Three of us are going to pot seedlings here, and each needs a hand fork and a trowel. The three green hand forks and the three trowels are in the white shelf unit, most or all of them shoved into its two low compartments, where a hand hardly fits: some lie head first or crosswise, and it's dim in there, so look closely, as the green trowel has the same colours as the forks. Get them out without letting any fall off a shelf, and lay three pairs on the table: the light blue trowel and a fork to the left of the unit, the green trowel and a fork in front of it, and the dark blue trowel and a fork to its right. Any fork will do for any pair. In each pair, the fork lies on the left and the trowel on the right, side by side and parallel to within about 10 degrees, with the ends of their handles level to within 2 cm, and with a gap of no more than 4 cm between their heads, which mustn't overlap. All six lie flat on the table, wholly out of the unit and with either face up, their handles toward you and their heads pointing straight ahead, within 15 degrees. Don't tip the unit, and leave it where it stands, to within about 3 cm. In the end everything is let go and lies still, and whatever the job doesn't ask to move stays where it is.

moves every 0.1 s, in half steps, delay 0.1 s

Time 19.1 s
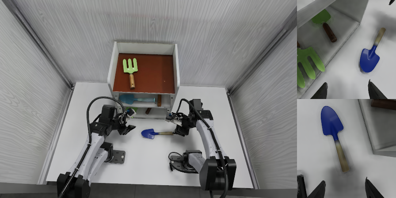C560 R537718328457589513529501596059 L480718334565568534553493415057

R473522489499480506500 L475482505504490501495
R475518489499482506500 L481480506506492501500
R479514488499484506500 L483476506508492500500
R482514490497486507500 L483474508508492500500
R480514490497486507500 L485476507508492500500
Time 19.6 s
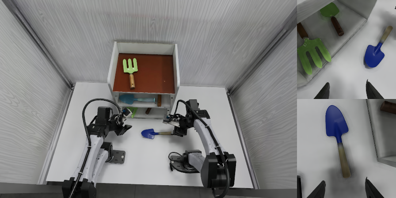C560 R535722328455589509521501598059 L474719333560570538560492420053

R480514490499486506500 L486474509508494500500
R482512490499488506500 L487474509508494498500
R485508489497490507500 L493474507508498498500
R488506490497492505500 L499472506508500498500
R488504490499494504500 L503472505508502498500
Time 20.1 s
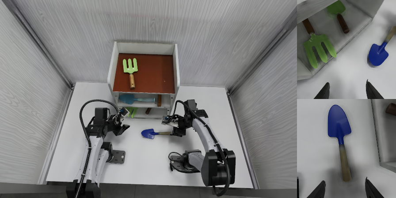C560 R534723327455589507517501599059 L472719334559570541563492423053

R488502492499496506500 L501472506508502498500
R490502492499496506500 L501474506508502498500
R493502493 L501474506508500498500
R495500497 L503480505506500499500
L502488502
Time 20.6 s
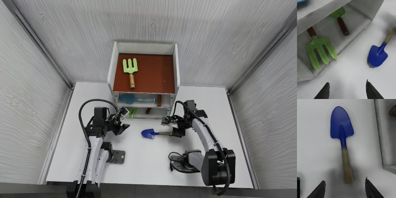C560 R532724326453588505515502599059 L472716335559569543562495422053

L502496500
hold
hold
hold
R498502500500496498500
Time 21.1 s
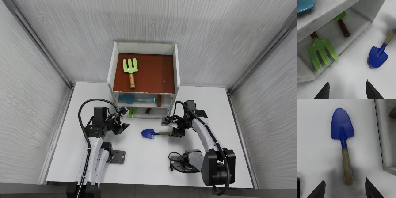C560 R532724326452588505514502599059 L472716335559568543563495422053

R496504503500490498500
R495514503500482500500
R493522507500476500500
R493536507502478500500
R493550504502484500500
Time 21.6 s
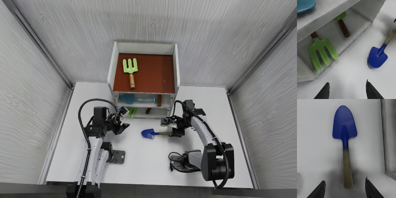C560 R531727327452588501505502600059 L472716335559568543563494423053

R497556496500490500500
R498556490496494499500
R500546492
R500542492
R501534494
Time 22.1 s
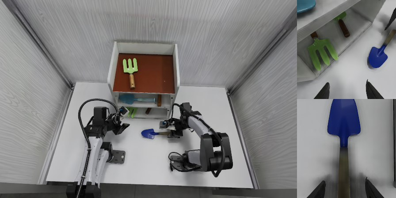C560 R531738327452588500501500600059 L472716335559568543563494423053

R501530494
R499518494
R499510494
R499504496498500498495
R499504496498500498495
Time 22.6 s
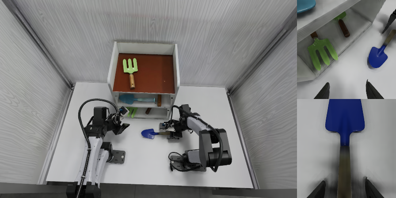C560 R531741327452588500500501600056 L472716335559568543563494423053

R500504498496500499492
R502504498498502498492
R502502500498502500492
R500500502500502500492
R500500502500500500492
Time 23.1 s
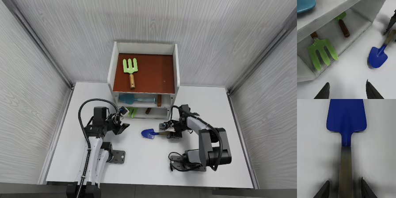C560 R530742326452588498500502600042 L472716335559568543563494423053

R500500500500500500492
R500500500500500500492
R500500502500500500492
R500498500500500500492
R500500500500500500492
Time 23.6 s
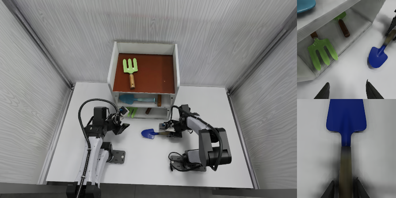C560 R530742326452588498500502600028 L472716335559568543563494423053

R500500500500500500492
R500500500500500500492
R500500500500500500492
R500500500500500500492
R500500500500500500495
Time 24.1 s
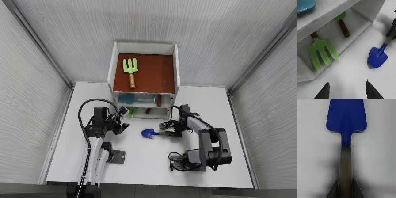C560 R530742326452588498500502600020 L472716335559568543563494423053

R500500500500500500495
R500500500500500500506
hold
R500484500
R500470500
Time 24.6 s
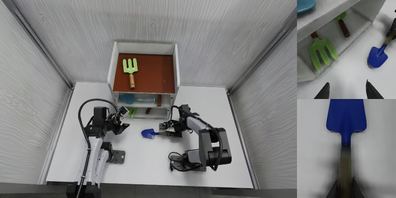C560 R530742326452588498500502600020 L472716335559568543563495423053

R499450506
R498432521508500500500
R497446527513500502500
R499468525511500502500
R499484516506500501500
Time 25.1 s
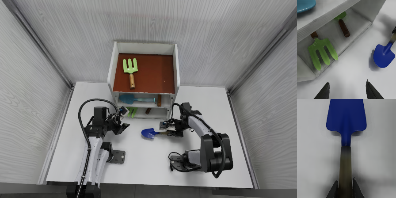C560 R531735325452588497500504600020 L472716335559568543563495423053

R499484515506500501500
R499484515506502501500
R499484515506502501500
R498488513
R500492508
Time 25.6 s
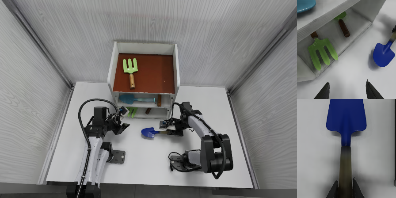C560 R530733327452588498500502600020 L472716335559568543563495423053

R501496504
hold
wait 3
R513494495497506496500 L507494503502498502500
R526490488496510493500 L513488505502494502500
R546482484496520489500 L523478512504486499500
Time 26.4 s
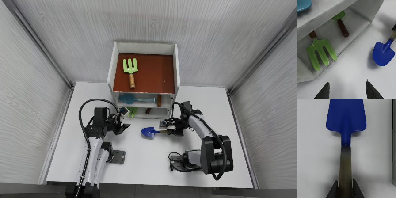C560 R531732325452588498502504600020 L474715334559568543561496421053

R563480481494526483500 L526472517506478499500
R573478477494532479500 L529468521505468497500
R579478476493534477500 L525470523504460497500
R562486483496526480500 L509478525502460498500
R564488483494526479500 L508476529505456497495
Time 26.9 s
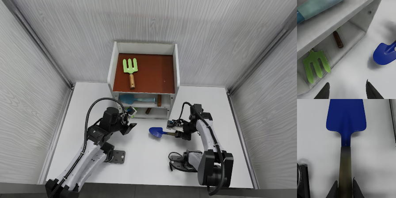C560 R544726320461592502524508597020 L483710334558565549565499424053

R570484473491530477500 L519470533509454496495
R557490480494522481500 L512476530507462496500
R560490484496524480500 L514478536509452496495
R567488476492530479500 L528472535515448495495
R573486477494536479500 L545464532521444492494
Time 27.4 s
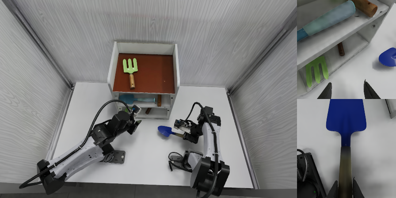C560 R555722315470595505546510588020 L492705336552561560575502434044

R572488485496538478500 L542462536524436489500
R567492498498538480500 L536462537528432488494
R563494509499540484500 L536458536532432485500
R558494525502544487500 L538458535535434483500
R555496538502546489500 L539458533539438480500
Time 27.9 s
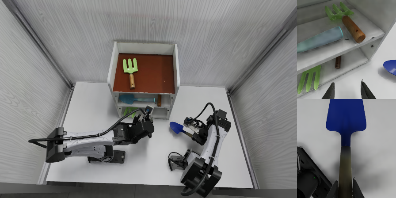C560 R568719317483598514569502572020 L507701338532551580590509458037

R545498550505548495500 L537462533539442480500
R540500555504552499500 L537462531539446480500
R532502565506554501500 L531468530535454481500
R525502572509554504500 L524472528531462483500
R518504578509554506500 L506480519524472489500
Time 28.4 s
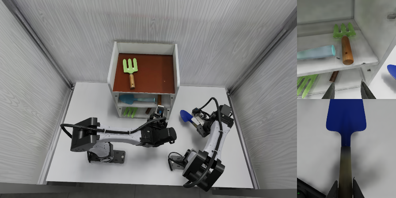C560 R576718331491596526588496548020 L518697343512533594599506485037

R515506581510554508500 L496484511517482492500
R509506553504540507500 L491488506511488496500
R509510553504540507500 L493492506510492498500
R514512567509542504500 L495494505508494500500
R512512557507534505500 L495498505506494501500
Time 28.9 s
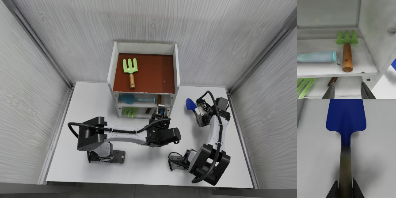C560 R579719346495593537597496523020 L518695344507528596600503492037

R511520553503536505500 L496500503504496501500
R511526565507538505500
R509526555505534503500
R509542543503534505500
R510550539503532504500
